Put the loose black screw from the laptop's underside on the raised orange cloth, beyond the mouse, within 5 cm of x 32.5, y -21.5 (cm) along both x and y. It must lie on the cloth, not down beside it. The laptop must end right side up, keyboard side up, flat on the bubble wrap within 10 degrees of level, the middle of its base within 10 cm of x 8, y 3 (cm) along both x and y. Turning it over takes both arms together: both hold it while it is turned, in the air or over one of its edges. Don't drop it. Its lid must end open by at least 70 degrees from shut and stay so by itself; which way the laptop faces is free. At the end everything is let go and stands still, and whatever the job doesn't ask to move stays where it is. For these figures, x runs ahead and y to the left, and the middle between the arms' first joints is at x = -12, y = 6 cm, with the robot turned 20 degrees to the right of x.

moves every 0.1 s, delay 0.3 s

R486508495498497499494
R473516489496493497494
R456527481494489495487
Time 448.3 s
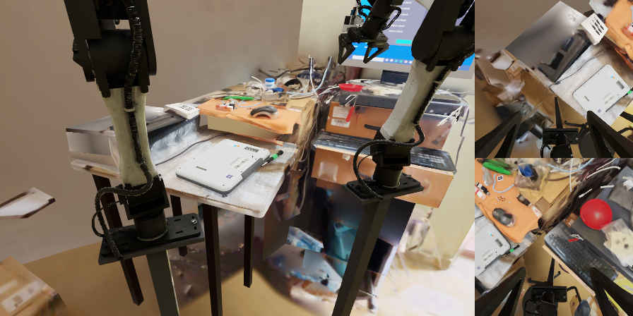C529 R592535471486587547596500530094 L424533419488589544596498529094

R448530477494489494490
R445530476495490493485
R446528477496491493490
R446530479495492493486
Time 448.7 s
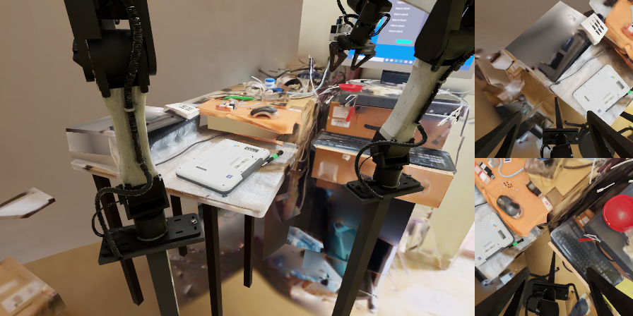C529 R584541468483590539592500539084 L424533419488589544596498529094

R445535481494493492490
R445538482493492492485
R444538481493492492490
R444537480493491492485
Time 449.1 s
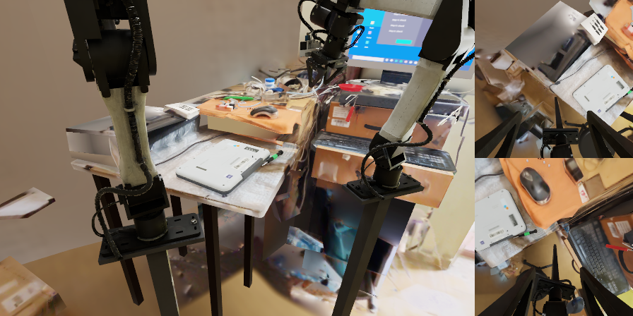C529 R561552458483595528581497558063 L424533419488589544596498529094

R442536479493491492490
R440533479494490493486
R437528480495489495490
R440527480494489496486
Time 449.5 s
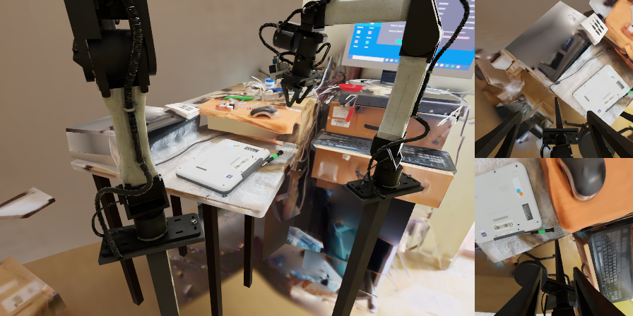C529 R544564451489598517572496569046 L424533419488589544596498529094

R443528479493489496491
R458530482494492496492
R470531485494494497500
R486528490496497498500
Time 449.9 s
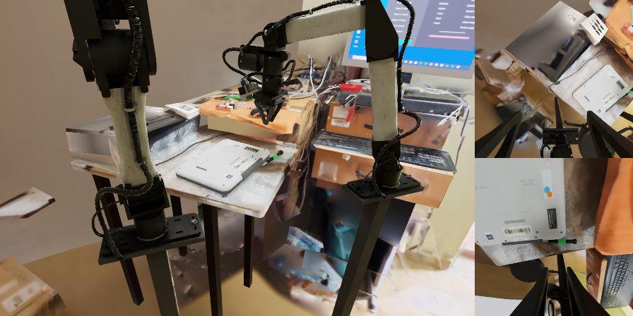C529 R522577444497600508559496581025 L424533419488589544596498529094

R492525495
R496521496
R500522494
R501519493498500498500
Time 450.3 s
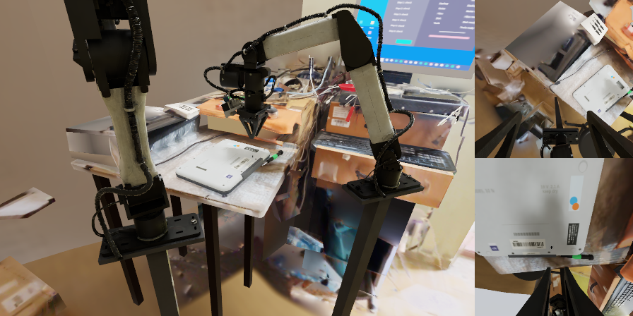C529 R512587441499600504554497584020 L424533419488589544596498529094

R502517493497500498500
R503514493497500497500
R503511493497500497500
R504509493497500497500
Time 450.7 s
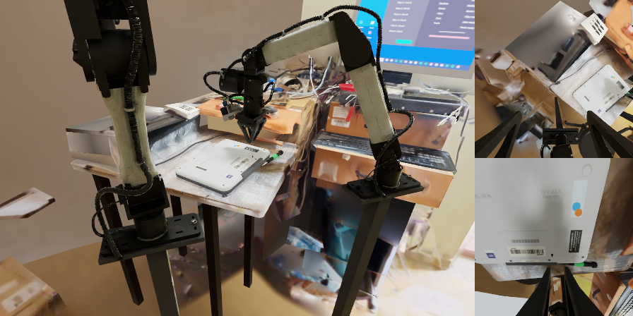C529 R511591441496600505554498584020 L424533419488589544596498529094

R505509493497500496500
R506509492497499496500
R506508492497499496500
R506507493497500496500
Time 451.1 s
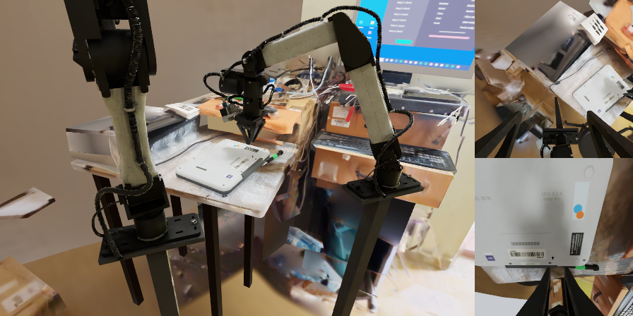C529 R510592441495600505554498584020 L424533419488589544596498529094

R504505495498500497500
R504502496
R504500498
R504500498
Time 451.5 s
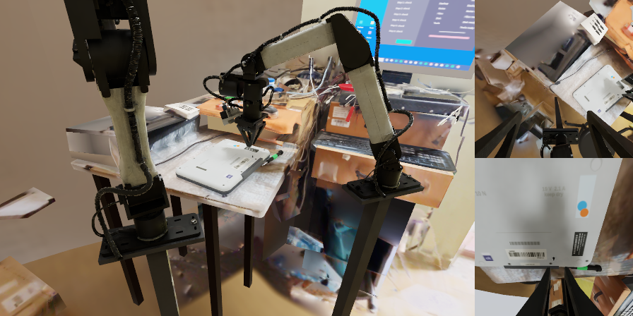C529 R511594440497600504554499584020 L424533419488589544596498529094

R504500499
R503499499
R502499499
hold
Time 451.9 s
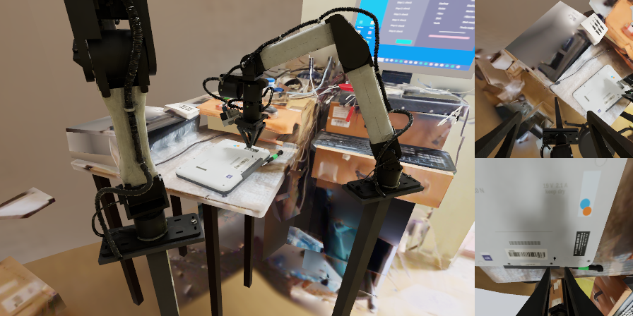C529 R511594440498600503553499585020 L424533419488589544596498529094

hold
hold
hold
R501506497
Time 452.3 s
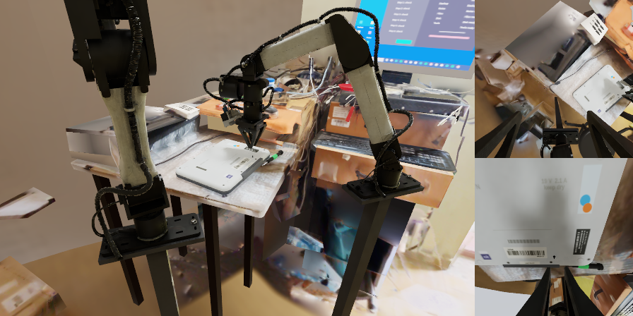C529 R512594439499600502554499584020 L424533419488589544596498529094

R502511494
R501510495
R494508499502500504500
R489505503502500506500
R490506504502500506500
R490506504502500505500
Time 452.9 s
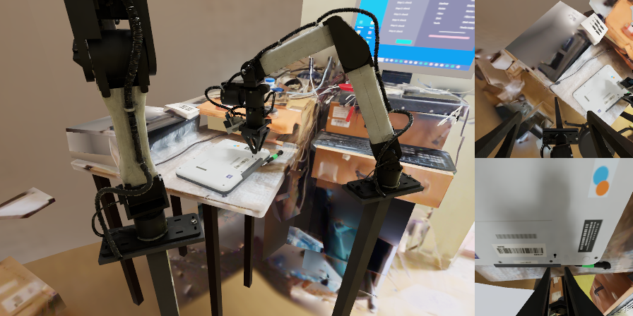C529 R515598437504600500553498584020 L424533419488589544596498529094

R490507504502500505500
R490506505502500505500
R491507504502500504500
R491507504502500504500
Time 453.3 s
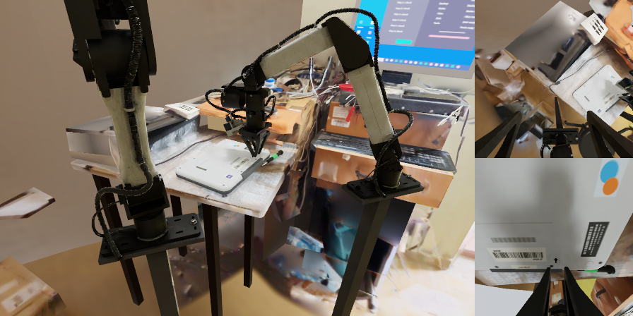C529 R515601436503600501554498584020 L424533419488589544596498529094

R491505504502500504500
R492504504502500503500
R492503504501500503500
R492503504501500503500
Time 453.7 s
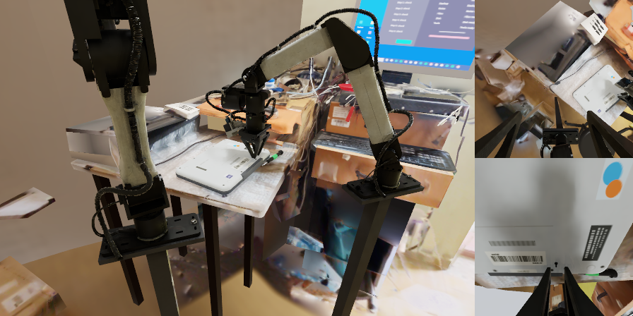C529 R515602437502600501554498584020 L424533419488589544596498529094

R492503504501500503500
R493502503501500503500
R494501503
R495501503
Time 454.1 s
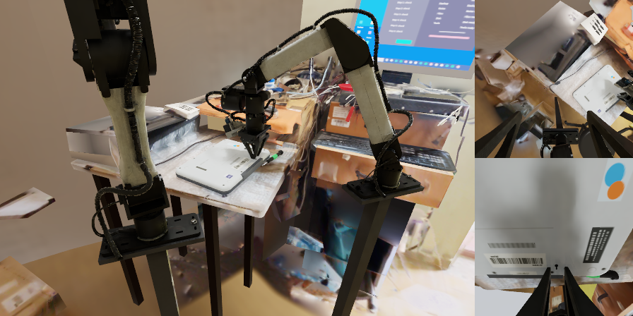C529 R514603437501600501554498584020 L424533419488589544596498529094

R496501502
R496501502
R496501502
R496501502
R496501502
R496501502
R496501502
R496501502
R496500502501500502495
R496499501501500502495
R497499502501500501494
R498498500501500501495
hold
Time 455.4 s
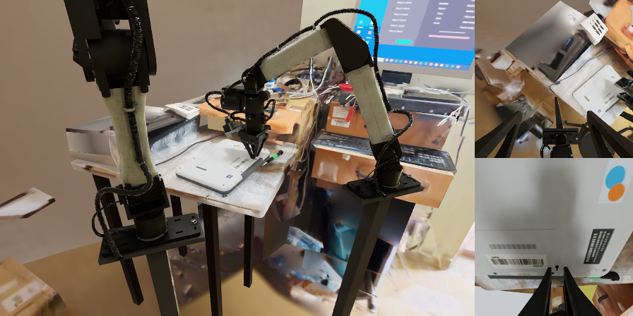C529 R514603437501600501554498584017 L424533419488589544596498529094

hold
hold
hold
hold
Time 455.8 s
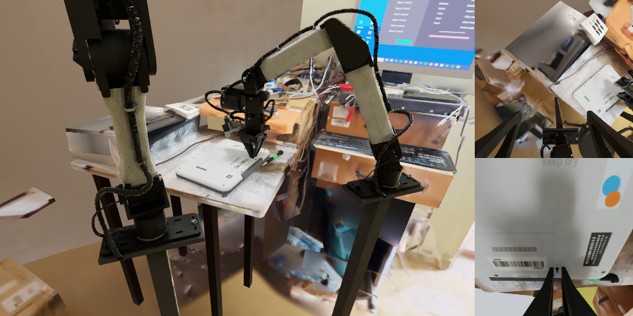C529 R513603437499600502554498584012 L424533419488589544596498529094

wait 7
R501498499
R501498499
R501498499500500500495
R501498499500500499495
R502498498500500499495
R504498497
R505498497
R505498497
R504498497
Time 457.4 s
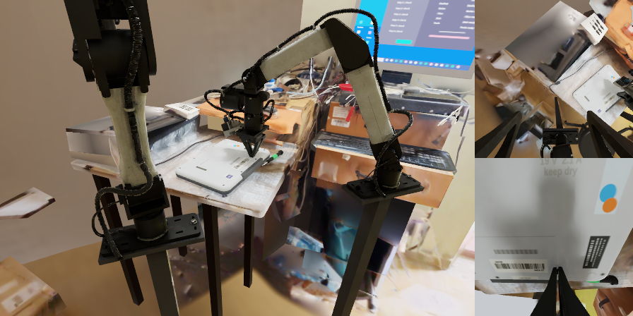C529 R512603438498600503554498584003 L424533419488589544596498529094

R503498498499500499507
R503498498
R503498498
R503498498
R503498498
R503498498
R502498498
R502498498
R502498498
R502498498
R502498499
hold
R498498503
R498498503
R498498503
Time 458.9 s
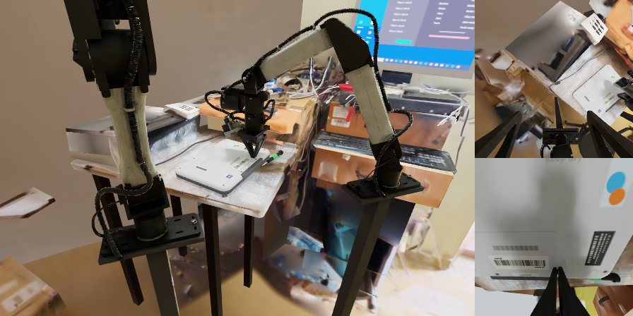C529 R513603437500600501554499584003 L424533419488589544596498529094

R498499503
R498499503
R498498503
R498499503
R498499503
R498499502
R498499502
R498499502
R497499502
R497499501
R497488501 L506503501499501499500
R497478501 L512505503498501499500
R499466506501501501500 L523511504496502498500
R503458509502501501500 L530516504493502497500
R509450520503503502500 L540522502491502498500
R513446531504505502500 L546524500490501499500
R516442545506507503500 L553530494488501501493
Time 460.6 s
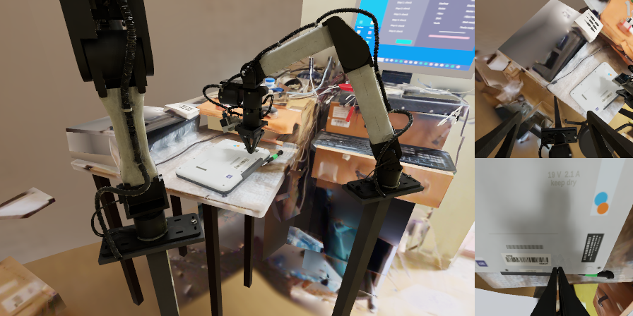C529 R510598438497600503554500584003 L429535420491590543597497525094

R518441551508507504500 L555530490487500503493
R520450557509507504500 L553531484488500506493
R520457562510507505500 L550531480488499509500
R520473569510507506500 L545534475489499513500
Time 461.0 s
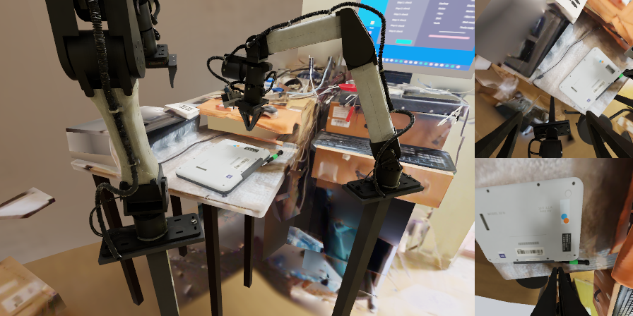C529 R510581448489599508560501580003 L448543422497594533599498515089

R518487574511508506500 L541534472490499516500
R515499577511508507500 L536536468493500519495
R507504581512507508500 L531535467495501522495
R500509583513507509500 L526534465500502524494
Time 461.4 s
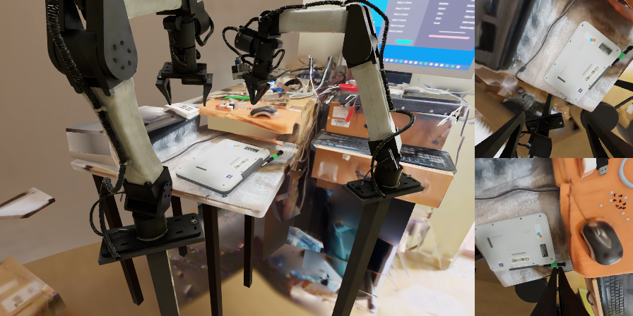C529 R515567469481596519569500573003 L469553417493597523600506503085

R498513582512506510500 L522532465503503526500
R497521570510504508500 L516530464508506527495
R495526560509502507500 L512528465512508528500
R492531544507500505500 L506525465517511527500
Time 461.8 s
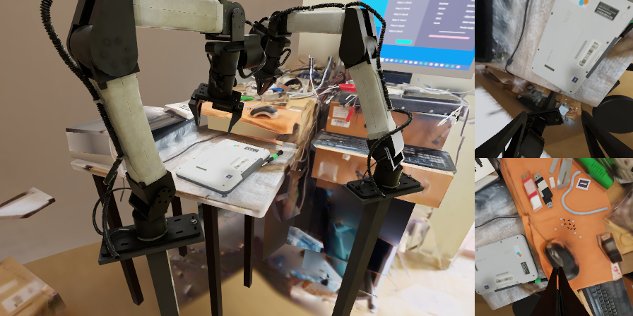C529 R521566491476592530577499564003 L486566405478596519597524491078

R489534532505498504500 L504522467521513527500
R491535522503497503500 L500518469526516524495
R494538517501497501500 L498514472529518522495
R496537513 L494508477529519517495
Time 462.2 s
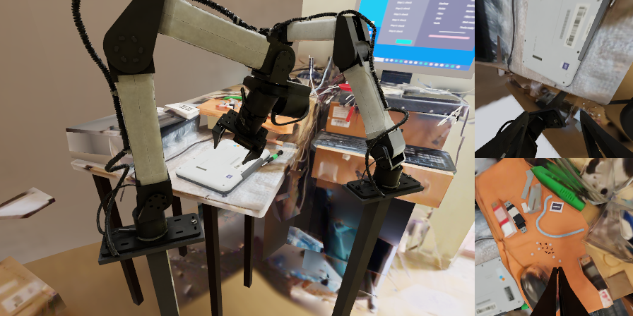C529 R522571507474588539581498559003 L496578391460586532585548478074

R496534511 L495503483529519514500
R497531509 L494497490526517510500
R497528508 L494494494524516508500
R497525508 L493490499519512507500
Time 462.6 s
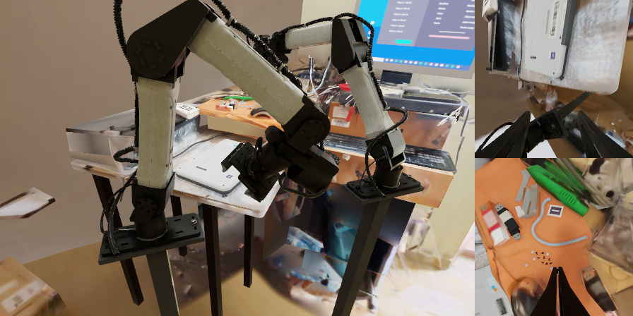C529 R521576510472587540580498560003 L499587378456570556569566472069

R498522507 L493489503515509506500
R498521507 L493487506511505506500
R499522506 L492486508509503507500
R499522506 L492487508508502508500
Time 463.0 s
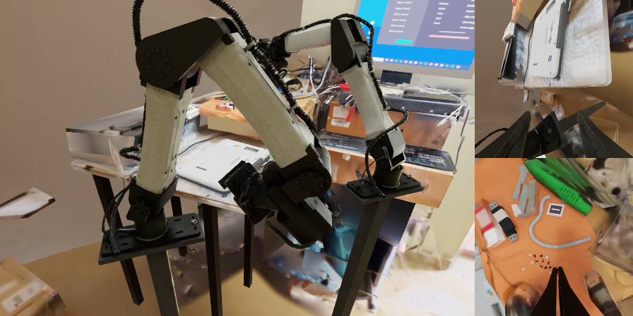C529 R520579510472587541580498560003 L500590371466555576562574474068

R500520504 L491487508507502508500
R500512503 L491487508507502509500
R499503502 L491487507506502509500
L491487506505501509500
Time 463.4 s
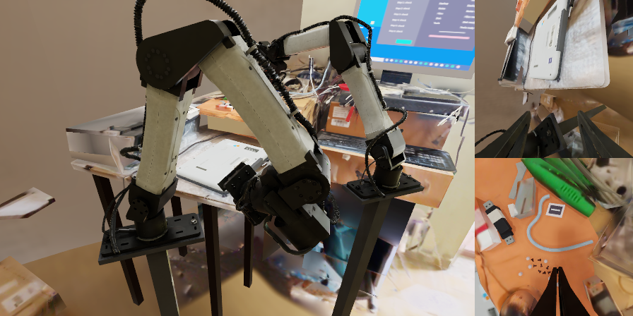C529 R520583511472587540580498561003 L500590371467553578563574476068

L491488504504501508500
L493491503502500506500
L494494501501500504500
L497496500
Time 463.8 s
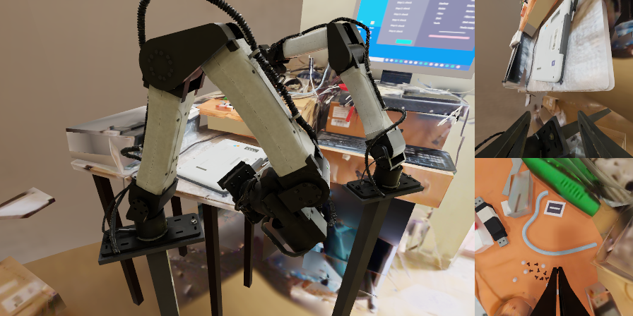C529 R520585512471587540579498561003 L500589373467549581560577478068

L498497500
L498498500
L499498500
L499498500
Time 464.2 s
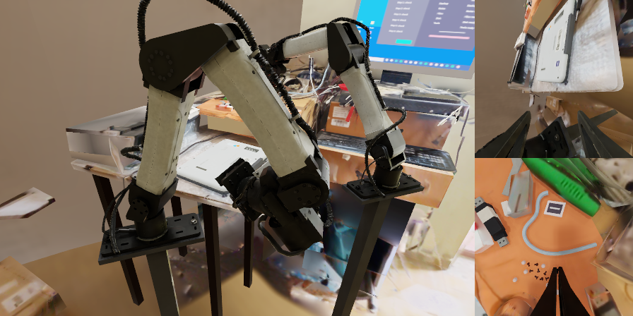C529 R520585512471587540579498561003 L498588373466546582558579479068

L499498500
L499498500
L499498500
L499498500
L499498500
L499498500
hold
L499498500
L499498500
L499498500
R500500499500501500514
R500500499500501500513
R500500499500500500508
L499498500
hold
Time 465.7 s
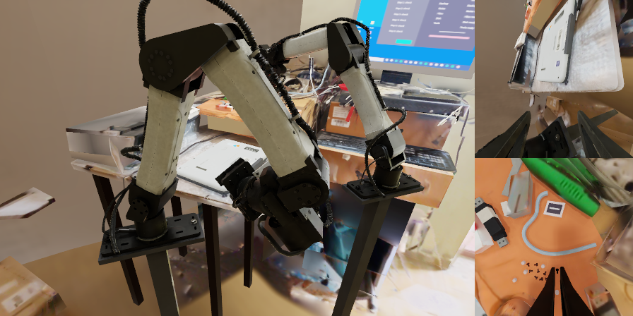C529 R520585512471587540579498561012 L498588373466546582557579479068

hold
R500492499
R500484499
R501472498500494497507
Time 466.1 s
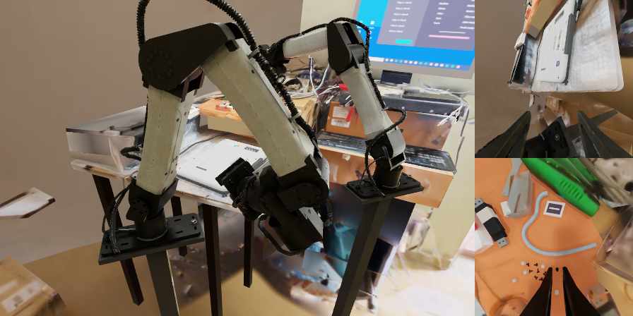C529 R520585512471587540579498561015 L498588373466546582558579479068

R501460497501489495507
R499452490504477490515
R500453478504466485512
R495470460504458480517
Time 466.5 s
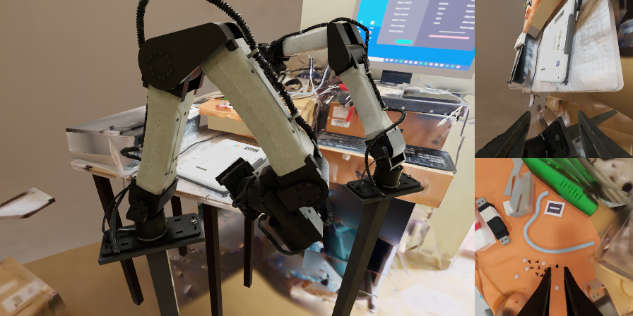C529 R520581512472588539578497562020 L498588373466547582558579479068

R491488446503453476512
R485502432503449474518
R482500429505448475513
R486494432507448476518
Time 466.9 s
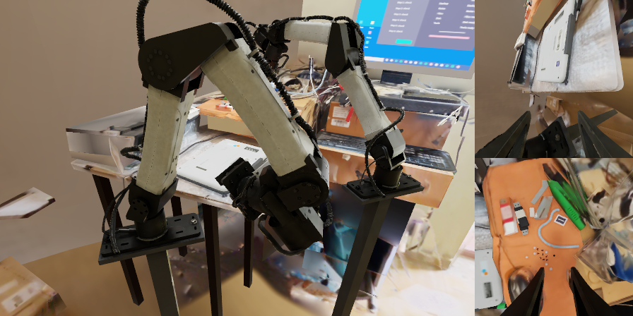C529 R520568512471587539562487577039 L498588373466547582558579479068

R489481439510449479512
R491478443511450480517
R493481444511450480512
R499500453508451477514
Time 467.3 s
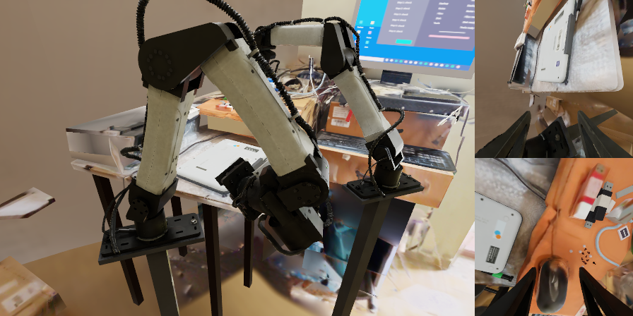C529 R510576489479595522505479598065 L498588373466547582558579479068

R503516464506452475509
R509532482504458474508
R512547495502462474500
R513556501500470475500
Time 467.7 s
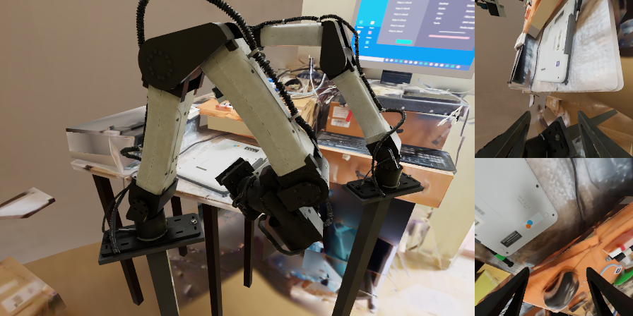C529 R503577473486597520453476585085 L498588373466547582558579479068

R511555502499475479500
R506541502501482486500
R502529502501488491500
R500521501502492495500
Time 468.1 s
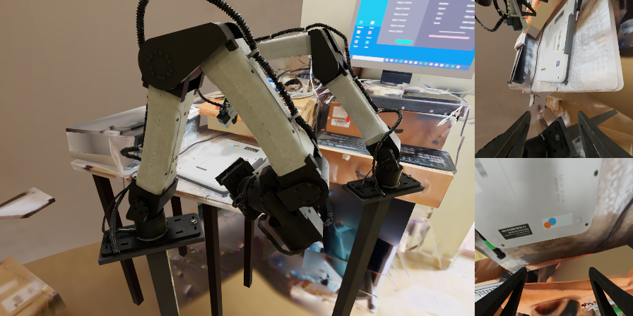C529 R505592470503598517424491564091 L498588373466547582558579479068

R499519500502494496500
R499515496501495497500
R497513494500496498500
R495508489499496499500
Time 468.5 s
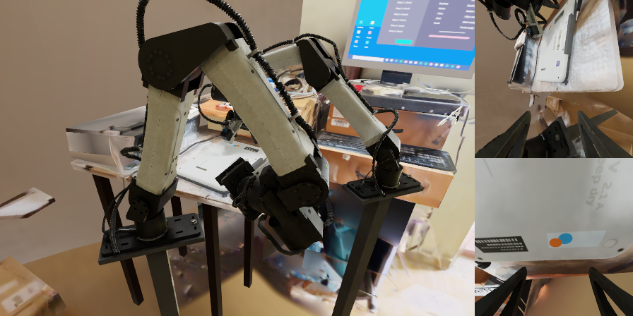C529 R506603471509598517418498557091 L498588373466547582558579479068

R493506484497496500500
R489505479494495502500
R485505474490493504500
R482505468487492506500
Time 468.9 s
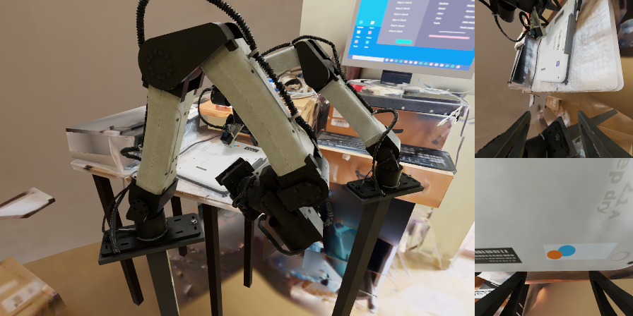C529 R505606471509598518417498555091 L498588373466547582558579479068

R478505463484492508500
R475505457481491509500
R471505450478490511500
R467505444476488512500
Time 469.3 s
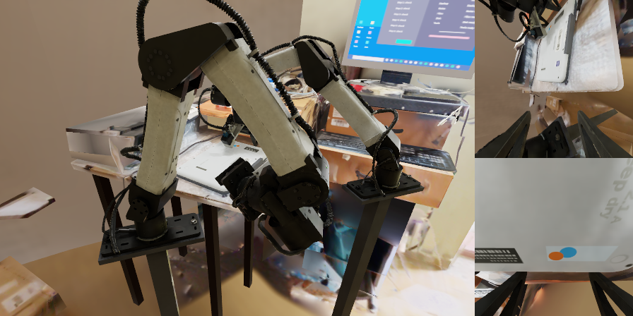C529 R505606471509598517415498553091 L498588373466547582558579479068

R466505440475487512500
R466505437475486511500
R466505434476485510500
R467505432478485508500
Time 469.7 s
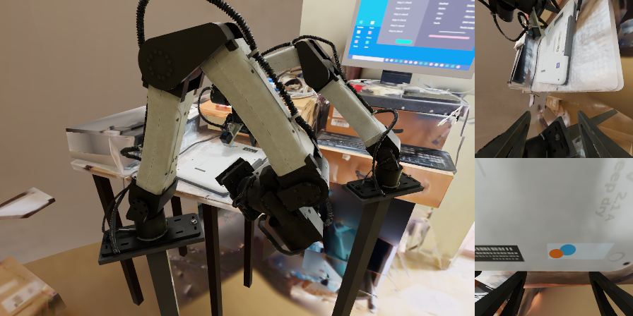C529 R503606469504599512414498550091 L498588373466547582558579479068

R469505432480485506500
R473506435482485504500
R478506438483486503500
R483507444484488502500
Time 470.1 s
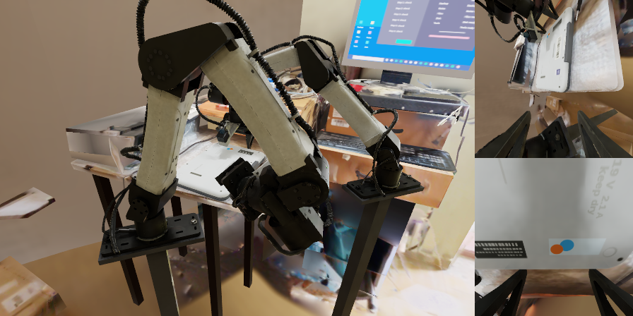C529 R497606463497600504411496545091 L498588373466547582558579479068

R487507448485489501500
R489507453485490500500
R490507454485491500500
R491507454485491500500
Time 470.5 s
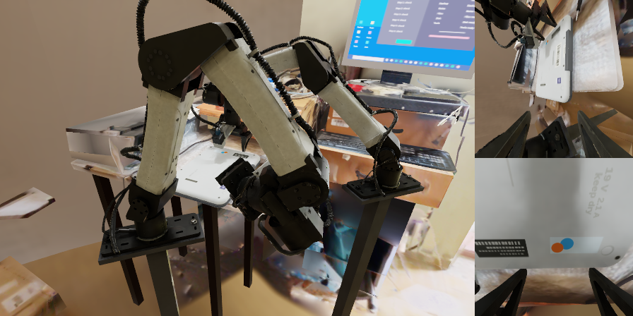C529 R492606457494600500409494540091 L498588373466547582558579479068

R491507455486491500500
R492507455486491500500
R492507455486491500500
R492507455486491500500
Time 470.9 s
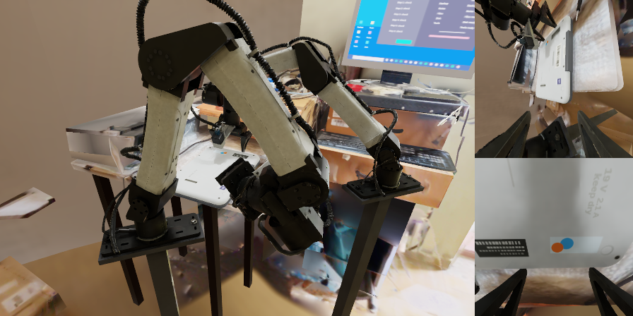C529 R492606457494600500408494539091 L498588373466547582558579479068

R492507455486491500500
R492506464487493500500
R493505472489494500500
R493504477489495501500
R493503482490496501500
R493504482491496501500
R492504478489495502500
R492505475488495502500
R491505474488494502500
